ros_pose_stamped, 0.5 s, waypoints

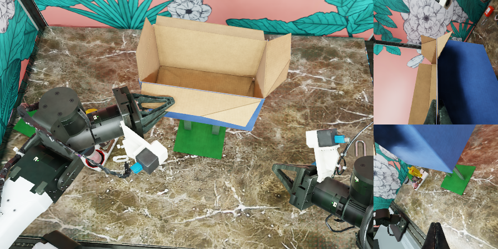R 192 -155 250, 54 70 -47, 36 -70 -62, 0. L 274 68 354, 45 -89 -9, -17 1 -99, 3. Camera -3 3 873, 41 5 -91, 6 -100 -2
right_pose: {position: {x: 0.1924, y: -0.1550, z: 0.2505}, orientation: {x: -0.855, y: -0.059, z: -0.344, w: 0.384}}
right_gripper: {position: 0.0000}
left_pose: {position: {x: 0.2736, y: 0.0675, z: 0.3541}, orientation: {x: -0.224, y: 0.702, z: -0.668, w: 0.107}}
left_gripper: {position: 0.0026}

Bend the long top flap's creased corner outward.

right_pose: {position: {x: 0.2220, y: -0.1553, z: 0.2368}, orientation: {x: -0.854, y: -0.031, z: -0.451, w: 0.257}}
left_pose: {position: {x: 0.2725, y: 0.0699, z: 0.3429}, orientation: {x: -0.213, y: 0.700, z: -0.672, w: 0.114}}
left_gripper: {position: 0.0000}
